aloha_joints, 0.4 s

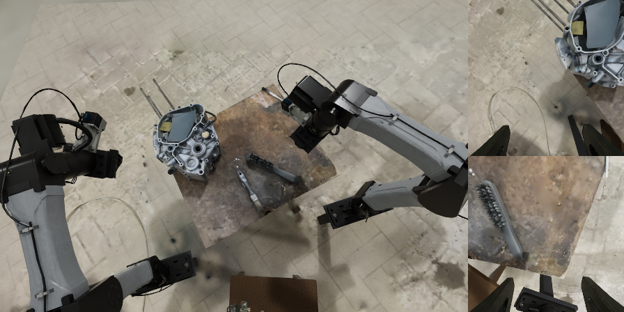R joints 29 81 76 -77 3 2, 234 -219 181, 15 3 -99, 45 -89 4, 71. L joints 2 83 96 -78 6 28, 316 332 277, 42 -9 -91, -43 -89 -11, 76. Camera 1 31 865, 34 -4 -94, -30 -95 -7
[0.029, 1.454, 1.679, -1.367, 0.101, 0.482, 0.83, 0.515, 1.411, 1.326, -1.335, 0.050, 0.034, 0.76]

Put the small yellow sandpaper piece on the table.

[-0.018, 1.506, 1.689, -1.336, 0.091, 0.613, 0.78, 0.668, 1.539, 1.320, -1.280, 0.036, 0.088, 0.69]
